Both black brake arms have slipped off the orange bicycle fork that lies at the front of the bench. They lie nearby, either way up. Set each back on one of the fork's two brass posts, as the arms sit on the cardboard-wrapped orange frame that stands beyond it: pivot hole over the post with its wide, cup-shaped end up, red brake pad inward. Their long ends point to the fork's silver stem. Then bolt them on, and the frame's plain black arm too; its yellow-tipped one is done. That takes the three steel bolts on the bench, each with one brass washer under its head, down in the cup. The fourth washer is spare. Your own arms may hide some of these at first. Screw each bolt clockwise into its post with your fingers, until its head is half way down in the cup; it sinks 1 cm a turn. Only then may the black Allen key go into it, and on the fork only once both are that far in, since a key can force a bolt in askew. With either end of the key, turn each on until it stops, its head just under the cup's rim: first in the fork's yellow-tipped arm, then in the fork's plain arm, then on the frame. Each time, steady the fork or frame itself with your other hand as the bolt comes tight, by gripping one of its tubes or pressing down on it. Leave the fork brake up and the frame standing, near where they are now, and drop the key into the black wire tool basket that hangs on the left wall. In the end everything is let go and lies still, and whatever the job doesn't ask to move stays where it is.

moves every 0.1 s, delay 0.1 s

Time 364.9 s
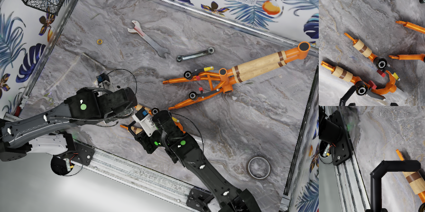C576 R484761285426566512557552564011 L476740309527591531585462536034

R502478519483505525490 L508513506
R499482521483504525490 L507507504
R498483521485503524490 L504507502
R497481516490502520490 L502508502
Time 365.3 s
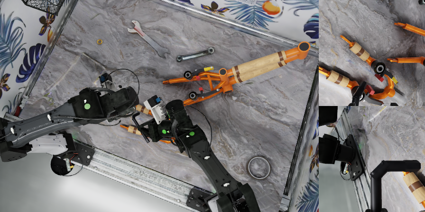C576 R486757293415552511550573546011 L478742310529590532584460536034

R497479514493501518490 L501509501
R498480512494500517490 L501509501
R500483512494500515490 L501509501
R501485511495500513490 L501509501
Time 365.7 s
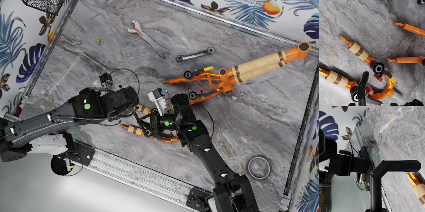C576 R485755299409540510541584536011 L478742310529590532584460536034

R500486508497500511490 L501509501
R500490505498499509490 L501509501
R500495503499499507490 L501508500
R501500502500499506490 L501506499
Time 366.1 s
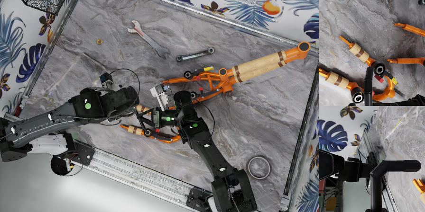C576 R485753301406534510535588531011 L478743311529590532585460536034

R502502501500499505490 L501503499
R503502499500499504490
R503500498500498503490
R503499497501498503490
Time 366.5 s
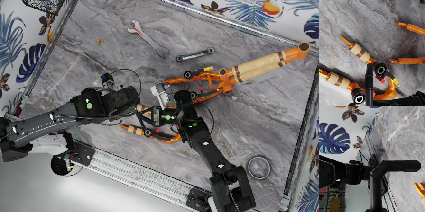C576 R484754303405531511533590530011 L478744311528591532585461535034

R503499496501498503490
R504499497501498503490
R504500496
R504501496
